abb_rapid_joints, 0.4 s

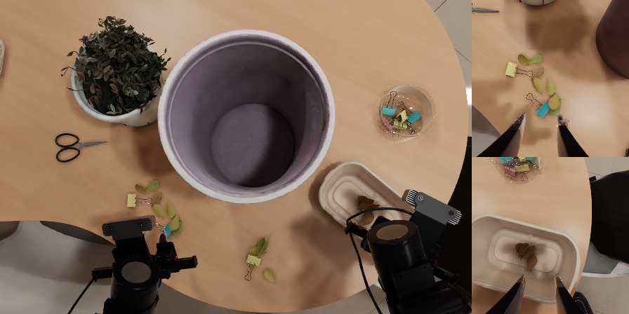R joints 22 108 90 -49 19 44, 438 -194 116, 43 -17 -89, -43 -90 -4, 31. L joints -19 93 62 -23 -15 -22, 405 219 101, 59 8 -80, 16 -99 2, 31. Camera 452 13 857, 13 9 -99, 4 -100 -8
T_ROB_R: MoveAbsJ [21.7,108.1,90.4,-48.7,18.7,44.2], vmax, fine, tool0;
T_ROB_R: g_MoveTo 31.2;
T_ROB_L: MoveAbsJ [-19.3,93.4,61.9,-23.0,-15.3,-22.5], vmax, fine, tool0;
T_ROB_L: g_MoveTo 31.2;

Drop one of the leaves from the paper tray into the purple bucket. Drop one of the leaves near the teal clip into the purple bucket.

T_ROB_R: MoveAbsJ [20.5,121.1,110.7,-63.8,13.8,48.2], vmax, fine, tool0;
T_ROB_R: g_MoveTo 30.0;
T_ROB_L: MoveAbsJ [-18.5,102.8,74.5,-33.6,-13.6,-25.0], vmax, fine, tool0;
T_ROB_L: g_MoveTo 29.6;
